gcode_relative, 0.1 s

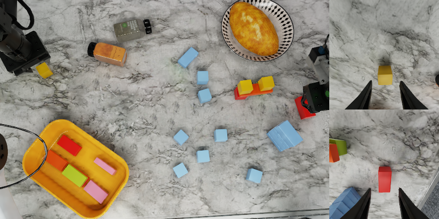R 332 -394 69, 12 -3 -99, 15 -99 5, 47. L 480 322 52, 6 -1 -100, 47 -88 4, 49. Camera 152 -3 749, 25 -1 -97, -6 -100 0

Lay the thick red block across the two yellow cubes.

T1 G91 G1 X-0.7 Y-0.5 Z-2.6 A0.0 B0.3 C0.0 S47.5
T2 G91 G1 X0.0 Y0.0 Z0.0 A0.0 B0.0 C0.0 S48.7
